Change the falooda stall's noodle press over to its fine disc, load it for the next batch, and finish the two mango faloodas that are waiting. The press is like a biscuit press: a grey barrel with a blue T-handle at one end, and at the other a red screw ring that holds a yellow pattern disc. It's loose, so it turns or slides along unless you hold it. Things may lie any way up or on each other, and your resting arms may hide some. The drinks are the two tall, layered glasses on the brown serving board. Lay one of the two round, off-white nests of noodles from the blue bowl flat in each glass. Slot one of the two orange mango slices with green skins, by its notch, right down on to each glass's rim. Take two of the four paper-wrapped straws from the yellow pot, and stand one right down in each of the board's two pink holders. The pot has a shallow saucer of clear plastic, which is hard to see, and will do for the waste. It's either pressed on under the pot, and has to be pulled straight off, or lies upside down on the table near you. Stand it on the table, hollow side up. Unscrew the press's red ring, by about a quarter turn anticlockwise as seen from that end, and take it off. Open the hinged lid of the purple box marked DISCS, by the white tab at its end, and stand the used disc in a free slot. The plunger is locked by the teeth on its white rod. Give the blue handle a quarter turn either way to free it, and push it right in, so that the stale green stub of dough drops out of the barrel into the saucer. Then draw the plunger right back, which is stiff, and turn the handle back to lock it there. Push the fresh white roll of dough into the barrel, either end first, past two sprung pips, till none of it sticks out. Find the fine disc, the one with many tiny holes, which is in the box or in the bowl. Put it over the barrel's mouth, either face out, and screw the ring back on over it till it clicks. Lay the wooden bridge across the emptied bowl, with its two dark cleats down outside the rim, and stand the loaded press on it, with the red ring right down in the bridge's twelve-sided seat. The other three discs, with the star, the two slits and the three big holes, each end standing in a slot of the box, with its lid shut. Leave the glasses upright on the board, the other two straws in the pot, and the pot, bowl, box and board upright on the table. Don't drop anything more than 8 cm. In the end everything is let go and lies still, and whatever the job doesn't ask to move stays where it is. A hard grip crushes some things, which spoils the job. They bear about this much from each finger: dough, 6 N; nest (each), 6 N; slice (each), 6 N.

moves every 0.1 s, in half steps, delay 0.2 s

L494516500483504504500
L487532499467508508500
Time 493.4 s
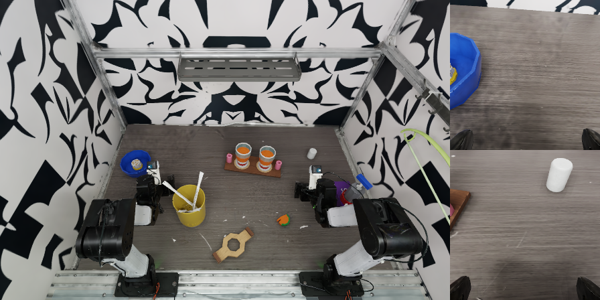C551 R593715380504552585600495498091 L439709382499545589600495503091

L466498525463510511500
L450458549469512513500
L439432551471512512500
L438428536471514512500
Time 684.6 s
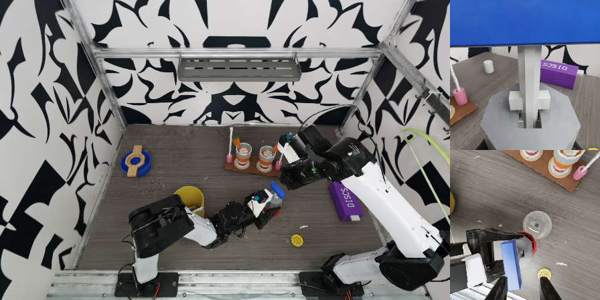C551 R553654346479590538594508532028 L549689344586510550550501413048

R592548554500580543500 L520388487487516490490
R599560544502580544508 L534402490467524495490
R602560541506580543508 L539444494449528508490
R602560530511580543509 L529520497429528525490
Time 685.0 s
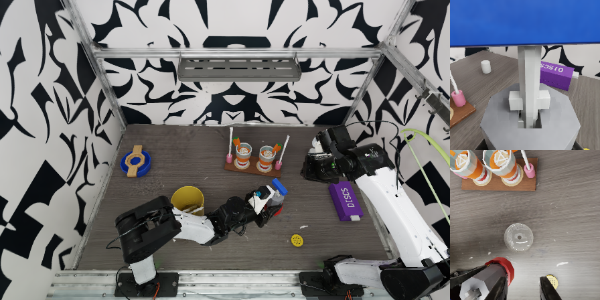C551 R573661354485588544596524485029 L551681343588512546547497412048

R605560523513580542505 L517578490415528539490
R607562513516580541507 L503600477407526542490
R608562505518578540505 L496604468403524543490
R607564491521578539508 L485594462399520541490
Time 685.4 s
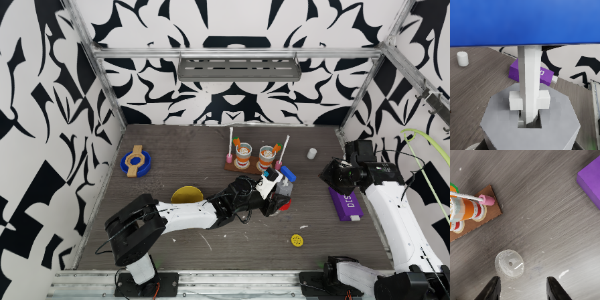C551 R593673357492586550573539444040 L555677344591528531538475411048

R604566484524578538505 L477574456398516539490
R599570469527578535506 L469552453397512536490
R594572458526576532500 L464536449396508534490
R581568455526568528500 L458522444394504533490
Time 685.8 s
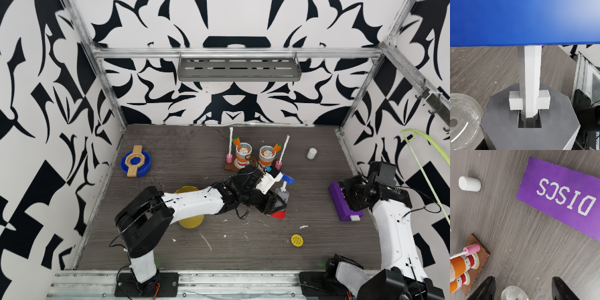C551 R613686352503583556531553421049 L554689342585553506540445427048

R567560456524562525500 L455510441391502534490
R548552461520548519500 L454494438391498534490
R535546462516538515500 L453482440390496531490
R518526481511520509500 L451468439389492531490
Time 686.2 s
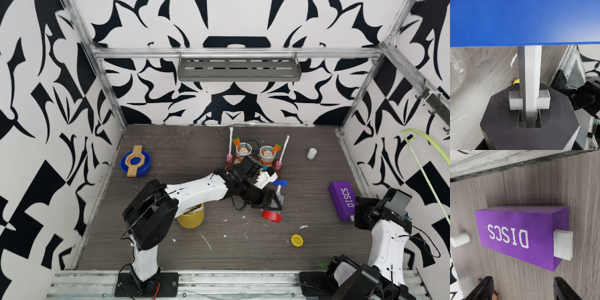C551 R626699342516580558490560421051 L549691338577561481549425457048

R506512496509508504500 L452458442387490530490
R498502506508500501500 L456444448387488530490
R496504505506498500500 L459434451385486529490
R495508502 L463422459386484527490
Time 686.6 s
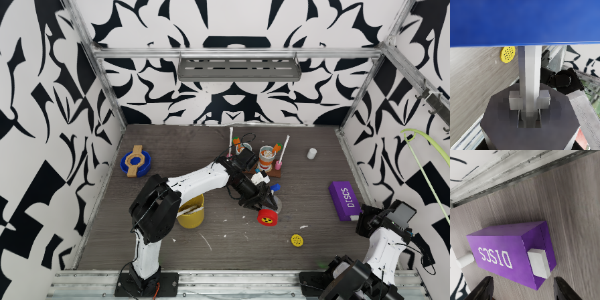C551 R630703338520578559476562425051 L543687334571557459561421495048

R493510501 L467416465384482526490
R496506500 L474422479387480523490
L478432489388480522490
L484466502389478524490
